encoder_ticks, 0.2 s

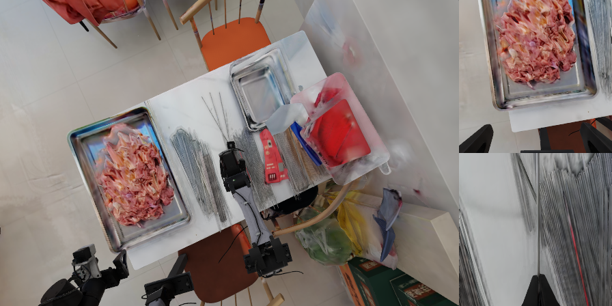R joints 6 119 88 -41 5 14, 457 -194 49, 29 -4 -96, -16 -99 0, 2. L joints 12 77 99 -85 7 11, 275 271 314, 44 -1 -90, -1 -100 1, 92. Camera 454 -176 1031, 5 -2 -100, -27 -96 0
2115,3406,3047,1578,2103,2204,2,2185,2927,3169,1083,2124,2173,92

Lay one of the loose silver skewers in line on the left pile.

2143,3377,3032,1562,2106,2212,0,2185,2927,3169,1083,2124,2173,92
